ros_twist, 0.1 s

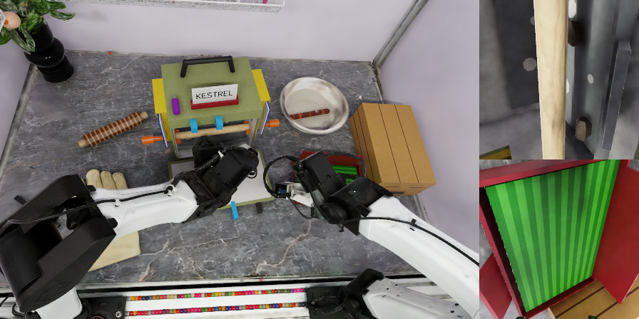R 247 -264 90, 47 -35 -81, 85 -8 52, 36. L 368 35 96, 89 16 -44, -43 -5 -90, 34. Camera 12 22 734, 44 -10 -89, -5 -99 9

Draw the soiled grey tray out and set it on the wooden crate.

right_twist: {linear: {x: 0.000, y: 0.000, z: 0.000}, angular: {x: 0.00, y: 0.00, z: 0.00}}
right_gripper: {position: 0.036}
left_twist: {linear: {x: 0.038, y: 0.009, z: -0.022}, angular: {x: 0.01, y: 0.03, z: 0.03}}
left_gripper: {position: 0.034}
